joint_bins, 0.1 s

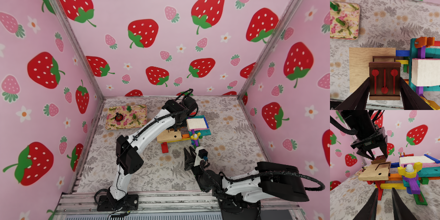R joints 78 81 14 67 59 13, 201 -53 187, 95 32 0, 31 -92 -23, 30. L joints -49 118 125 -81 -19 -54, 335 11 224, 41 2 -91, 13 -99 4, 59. Camera -107 71 893, 63 -1 -78, -2 -100 0

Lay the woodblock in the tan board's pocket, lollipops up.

128 128 128 128 128 128 81 128 127 123 131 128 128 50
